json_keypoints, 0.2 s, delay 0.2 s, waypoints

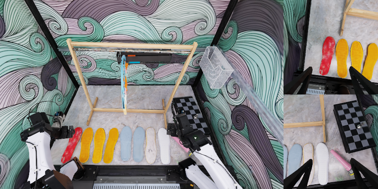R 213 -271 184, 63 -7 -78, -10 -100 1, 89. L 184 398 165, 40 6 -91, 13 -99 0, 90. Camera -126 -64 877, 65 1 -76, 1 -100 -1
{"right": {"points": [138.1, -263.6, 277.3, 218.6, -217.4, 183.8, 208.1, -325.5, 184.5]}, "left": {"points": [135.8, 390.8, 274.7, 191.7, 343.3, 165.1, 177.0, 451.8, 165.2]}}

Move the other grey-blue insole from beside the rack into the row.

{"right": {"points": [155.0, -329.8, 304.1, 237.3, -283.0, 212.4, 226.1, -391.7, 211.9]}, "left": {"points": [134.6, 390.0, 274.3, 191.5, 342.9, 164.9, 177.1, 452.1, 165.8]}}
